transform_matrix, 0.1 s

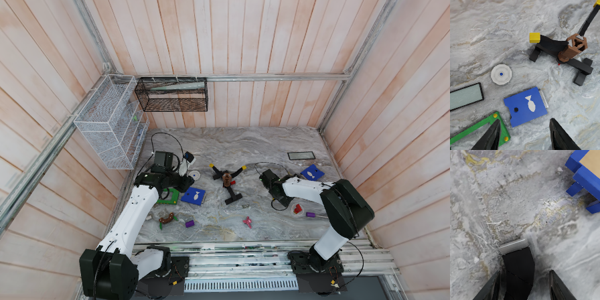R 287 -235 15, 32 -40 -86, -77 -64 0, 50. L 299 212 178, 49 -35 -79, -58 -81 0, 52. Camera -117 59 880, 63 -1 -78, -2 -100 0
right matrix: 0.550 -0.770 0.324 0.287 -0.660 -0.638 -0.397 -0.235 0.513 0.005 -0.859 0.015; gripper: 0.050
left matrix: 0.648 -0.580 0.494 0.299 -0.460 -0.815 -0.353 0.212 0.607 0.002 -0.795 0.178; gripper: 0.052

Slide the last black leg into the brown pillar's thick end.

right matrix: 0.546 -0.770 0.330 0.289 -0.664 -0.638 -0.391 -0.234 0.512 -0.006 -0.859 0.013
left matrix: 0.648 -0.580 0.494 0.299 -0.460 -0.815 -0.353 0.212 0.607 0.001 -0.795 0.178
